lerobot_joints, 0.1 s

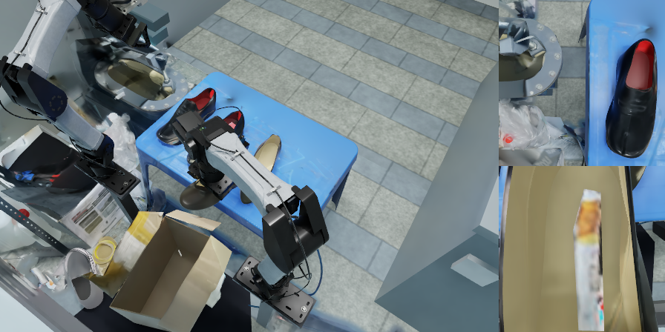R joints 73 83 75 -77 5 78, 91 -63 174, 11 7 -99, -9 -99 -8, 64. L joints 13 76 99 -84 7 10, 275 353 318, 49 -1 -87, 1 -100 2, 92. Camera -226 -368 943, 45 29 -84, 57 -82 2
{"right_j1.pos": 73.1, "right_j2.pos": 82.9, "right_j3.pos": 75.5, "right_j4.pos": -76.7, "right_j5.pos": 5.0, "right_j6.pos": 78.2, "right_grip.pos": 69, "left_j1.pos": 12.6, "left_j2.pos": 76.4, "left_j3.pos": 98.8, "left_j4.pos": -83.8, "left_j5.pos": 6.9, "left_j6.pos": 10.5, "left_grip.pos": 100}

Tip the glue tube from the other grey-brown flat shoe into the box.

{"right_j1.pos": 77.3, "right_j2.pos": 84.1, "right_j3.pos": 79.2, "right_j4.pos": -76.5, "right_j5.pos": 1.0, "right_j6.pos": 83.1, "right_grip.pos": 25, "left_j1.pos": 12.6, "left_j2.pos": 76.4, "left_j3.pos": 98.8, "left_j4.pos": -83.8, "left_j5.pos": 6.9, "left_j6.pos": 10.5, "left_grip.pos": 100}
